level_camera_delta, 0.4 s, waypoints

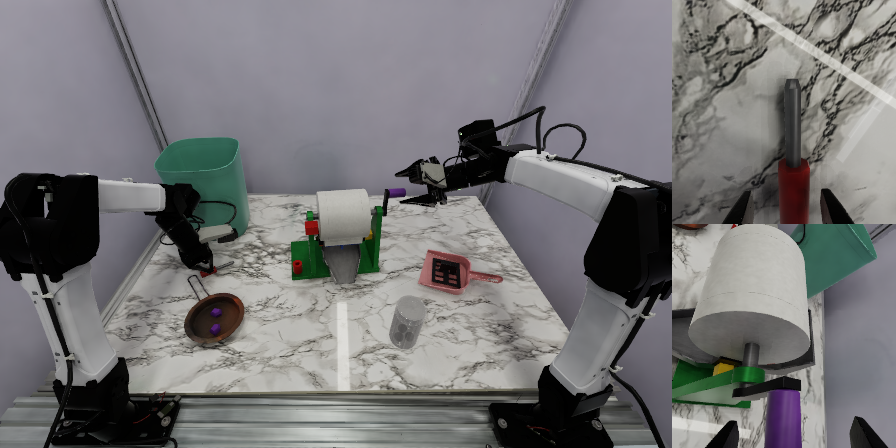R 167 378 592, -86 45 26, -11 -64 76, 62. L -348 604 545, 18 98 9, 53 -1 -85, 37. Camera 636, 1 64 77, 100 -1 0

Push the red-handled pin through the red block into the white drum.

R488519511499505498499 L504515499500499500481
